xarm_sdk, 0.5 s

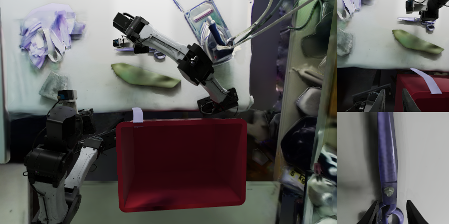R 366 -49 33, -1 -1 -100, 97 -26 -1, 42. L 159 209 309, 35 -22 -91, -23 -96 15, 26. Camera 149 -20 1017, -12 -4 -99, -34 -94 8
right.set_servo_cartesian([366.1, -49.2, 33.2, -179.6, 0.9, 75.0])
right.set_gripper_position(375)
left.set_servo_cartesian([159.1, 208.8, 309.2, 170.9, -22.6, -10.1])
left.set_gripper_position(235)

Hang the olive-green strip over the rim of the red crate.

right.set_servo_cartesian([302.2, -42.9, 102.9, -179.8, 0.4, 71.1])
right.set_gripper_position(380)
left.set_servo_cartesian([159.3, 208.7, 309.3, 170.9, -22.6, -10.1])
left.set_gripper_position(236)
